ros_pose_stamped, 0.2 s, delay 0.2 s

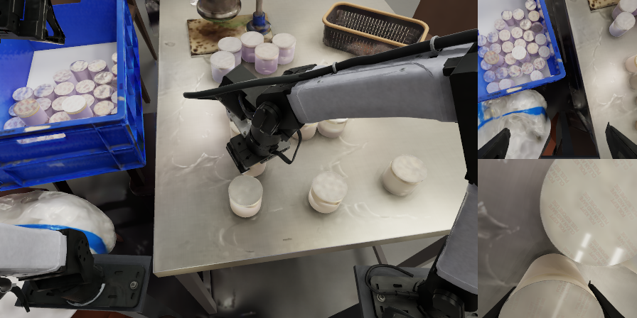R 263 11 33, 26 17 -95, 56 -83 1, 65. L 276 343 313, 51 1 -86, -1 -100 -2, 92. Camera -95 9 565, 55 5 -83, 5 -100 -3
right_pose: {position: {x: 0.2634, y: 0.0107, z: 0.0333}, orientation: {x: -0.944, y: -0.290, z: -0.152, w: 0.042}}
right_gripper: {position: 0.0651}
left_pose: {position: {x: 0.2764, y: 0.3428, z: 0.3130}, orientation: {x: -0.965, y: 0.007, z: -0.262, w: 0.007}}
left_gripper: {position: 0.0918}

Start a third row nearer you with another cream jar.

right_pose: {position: {x: 0.2696, y: 0.0149, z: 0.0319}, orientation: {x: -0.945, y: -0.285, z: -0.153, w: 0.046}}
right_gripper: {position: 0.0584}
left_pose: {position: {x: 0.2764, y: 0.3428, z: 0.3132}, orientation: {x: -0.965, y: 0.007, z: -0.263, w: 0.007}}
